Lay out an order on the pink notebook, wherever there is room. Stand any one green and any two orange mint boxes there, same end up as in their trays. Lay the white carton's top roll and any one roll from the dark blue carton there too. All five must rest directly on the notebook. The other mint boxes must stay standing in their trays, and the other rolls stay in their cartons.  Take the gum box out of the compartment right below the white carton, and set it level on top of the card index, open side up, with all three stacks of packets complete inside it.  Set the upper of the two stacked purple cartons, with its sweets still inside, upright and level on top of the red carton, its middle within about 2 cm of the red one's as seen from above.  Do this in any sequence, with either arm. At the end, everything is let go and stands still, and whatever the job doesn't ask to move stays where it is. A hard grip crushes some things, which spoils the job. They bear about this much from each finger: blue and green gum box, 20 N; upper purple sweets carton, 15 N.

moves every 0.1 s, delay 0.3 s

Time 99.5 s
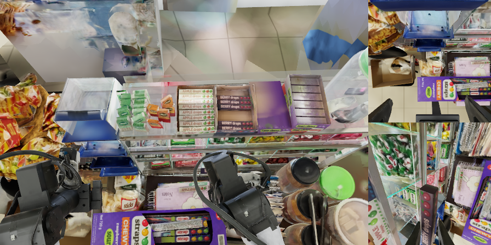C566 R520690298498586551503552414021 L431678284496589546600502504092

R485543494492498500500
R484553491490498499500
R487544491490499499500
R486546491489498499500
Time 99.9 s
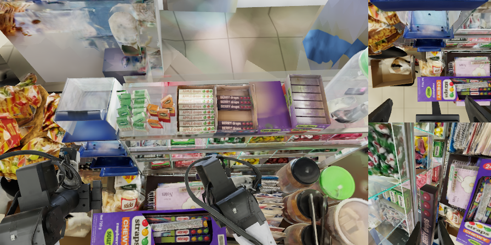C566 R517700296498588548506548412021 L431678284496589546600502504092

R484549491489498500500
R482557489487497499500
R486548489488498499500
R486548488489498499500
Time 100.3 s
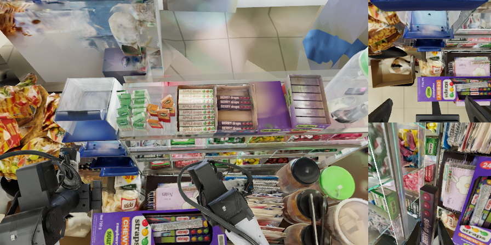C566 R515709295498590544508544411021 L431678284496589546600502504092

R485549488490498500500
R484557486488498499500
R489548486488499498500
R491548487489499499500
